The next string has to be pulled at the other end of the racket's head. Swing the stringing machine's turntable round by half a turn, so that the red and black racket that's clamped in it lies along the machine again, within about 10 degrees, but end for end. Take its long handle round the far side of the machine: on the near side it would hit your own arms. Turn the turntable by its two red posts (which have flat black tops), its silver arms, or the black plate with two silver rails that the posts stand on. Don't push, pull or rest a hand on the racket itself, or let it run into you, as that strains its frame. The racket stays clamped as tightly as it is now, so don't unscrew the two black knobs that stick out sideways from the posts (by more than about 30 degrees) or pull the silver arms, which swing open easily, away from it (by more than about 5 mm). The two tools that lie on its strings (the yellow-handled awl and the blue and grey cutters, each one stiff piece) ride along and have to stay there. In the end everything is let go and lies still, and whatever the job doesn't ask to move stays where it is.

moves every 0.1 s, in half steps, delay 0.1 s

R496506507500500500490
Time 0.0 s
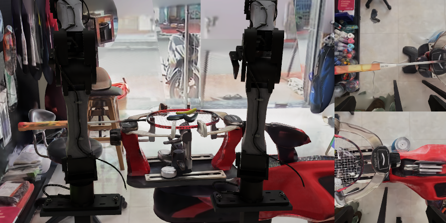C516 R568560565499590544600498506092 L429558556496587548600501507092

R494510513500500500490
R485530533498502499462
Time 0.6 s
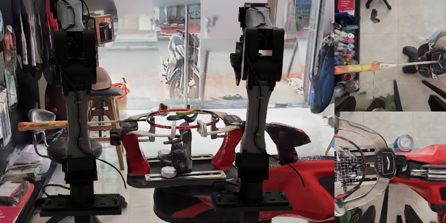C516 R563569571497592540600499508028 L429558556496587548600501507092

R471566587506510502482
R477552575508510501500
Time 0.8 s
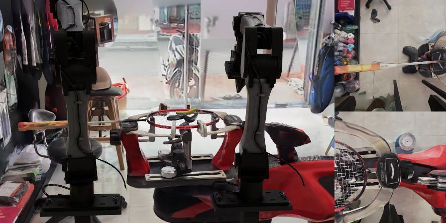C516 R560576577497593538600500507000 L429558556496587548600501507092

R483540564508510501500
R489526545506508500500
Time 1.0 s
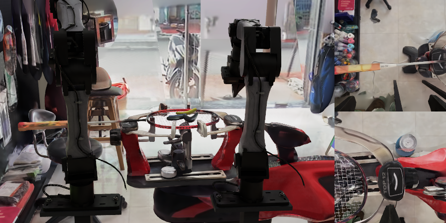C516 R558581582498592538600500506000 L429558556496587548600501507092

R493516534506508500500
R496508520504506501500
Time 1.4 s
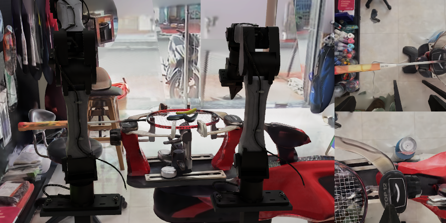C516 R558583586498592540600500504000 L429558556496587548600501507092

R497506508
R497504508
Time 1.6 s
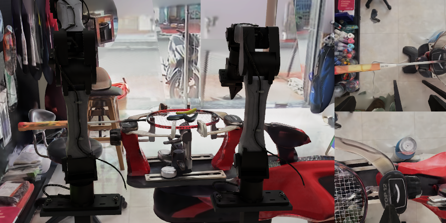C516 R558583586498592540600500504000 L429558556496587548600501507092

R497504508
R498504506
R497502503
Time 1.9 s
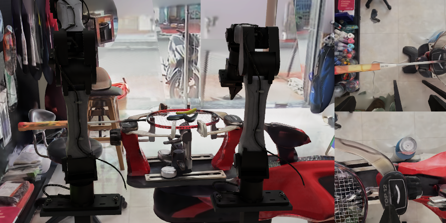C516 R557584586498592540600500503000 L429558556496587548600501507092

hold
hold
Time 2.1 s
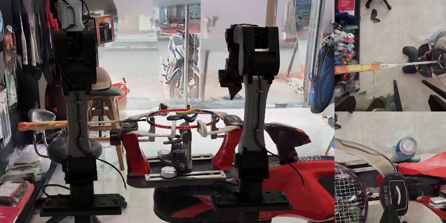C516 R557584587498592540600500503000 L429558556496587548600501507092

hold
hold
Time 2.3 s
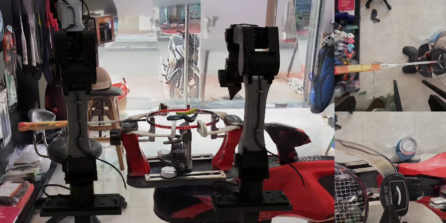C516 R557584587499591540600500502000 L429558556496587548600501507092

R508508515
R517514531498502499500
R529526552496504499500
R538526569496504499500
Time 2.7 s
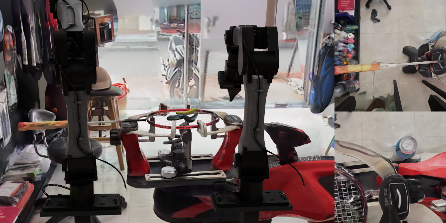C516 R557587588499593538600500502000 L429558556496587548600501507092

R541510568
R537516565503502499500
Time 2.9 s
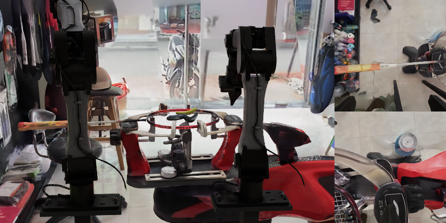C516 R560591593500594535600500500000 L429558556496587548600501507092

R530526561500502500500
R526526555
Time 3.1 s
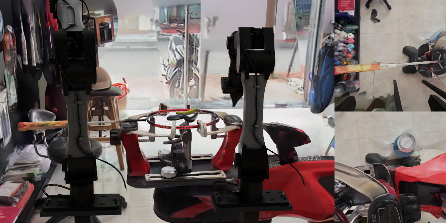C516 R562594598500594534600500498000 L429558556496587548600501507092

R521540545500502500500
R514548534500502500500
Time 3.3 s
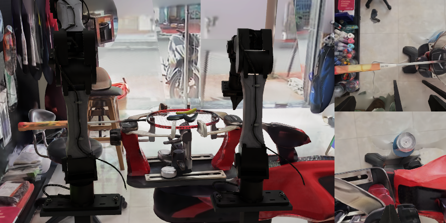C516 R563599601501595532600500497000 L429558556496587548600501507092

R505554523
R497568508498500499500
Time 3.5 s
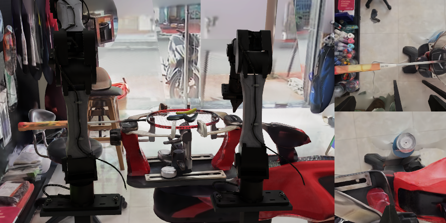C516 R563602604501595532600500497000 L429558556496587548600501507092

R491556489
R489532484
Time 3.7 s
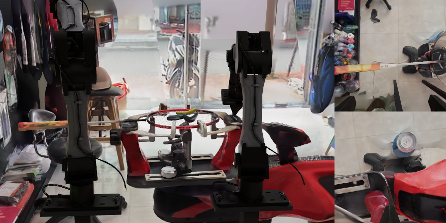C516 R563607603501595531600500497000 L429558556496587548600501507092

R489512475
R495504452
